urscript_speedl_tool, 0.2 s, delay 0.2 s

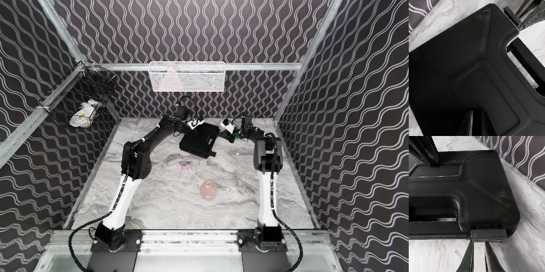R 108 758 621, -82 47 32, 38 3 93, 12. L -56 719 597, 47 81 35, 56 3 -83, 12. Camera 799, 0 78 63, 100 0 0

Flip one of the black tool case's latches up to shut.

speedl(in_tool([-0.034, 0.004, -0.005, -0.02, -0.05, 0.09]), a=5) # right
rq_move(222) # right
speedl(in_tool([0.006, -0.010, -0.009, 0.03, 0.02, 0.01]), a=5) # left
rq_move(221) # left
